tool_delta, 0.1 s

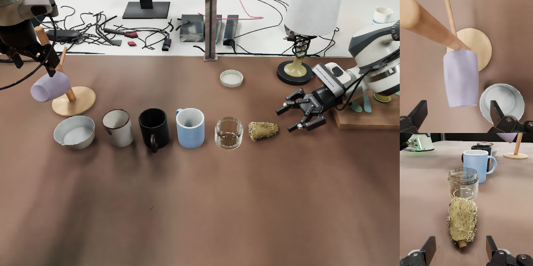R 252 641 599, -86 45 -24, -27 0 96, 71. L -448 465 630, -15 97 18, 96 18 -20, 87. Camera 676, -1 76 65, 100 1 0

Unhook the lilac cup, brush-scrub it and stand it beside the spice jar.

R500500500500500500499 L499499514497498494501
